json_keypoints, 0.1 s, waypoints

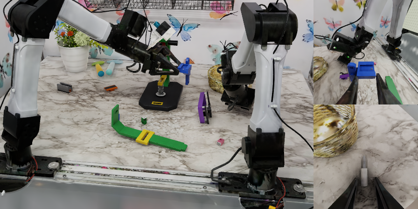R 408 -291 14, 64 -29 -71, -41 -91 0, 38. L 279 -75 189, -21 -94 -28, -97 23 -1, 35. Camera -722 -154 617, 87 12 -48, 14 -99 0
{"right": {"points": [331.5, -256.6, 99.4, 420.0, -265.1, 13.8, 396.5, -317.6, 14.0]}, "left": {"points": [304.5, 37.2, 222.2, 252.1, -68.9, 188.5, 305.2, -81.2, 188.8]}}

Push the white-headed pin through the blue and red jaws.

{"right": {"points": [335.0, -256.6, 101.2, 424.3, -263.6, 16.4, 401.1, -316.4, 15.9]}, "left": {"points": [305.5, 36.8, 221.3, 257.3, -70.1, 187.8, 299.8, -80.3, 187.9]}}
